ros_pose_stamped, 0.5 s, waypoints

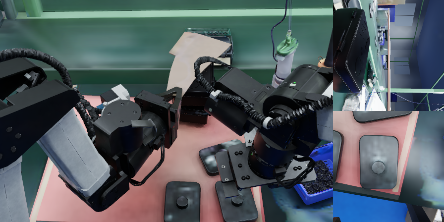R 165 -107 122, 28 2 -96, 20 -98 4, 89. L 341 27 147, 90 -45 -2, 2 0 100, 3. Camera -249 1 704, 70 5 -71, 4 -100 -4
right_pose: {position: {x: 0.1645, y: -0.1068, z: 0.1217}, orientation: {x: 0.984, y: 0.104, z: 0.143, w: 0.004}}
right_gripper: {position: 0.0885}
left_pose: {position: {x: 0.3406, y: 0.0274, z: 0.1474}, orientation: {x: 0.605, y: 0.380, z: 0.365, w: 0.597}}
left_gripper: {position: 0.0025}

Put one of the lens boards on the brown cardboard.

right_pose: {position: {x: 0.1788, y: -0.0904, z: 0.0888}, orientation: {x: 0.985, y: 0.102, z: 0.137, w: -0.012}}
right_gripper: {position: 0.0883}
left_pose: {position: {x: 0.3557, y: 0.0904, z: 0.1547}, orientation: {x: 0.628, y: 0.358, z: 0.338, w: 0.603}}
left_gripper: {position: 0.0000}
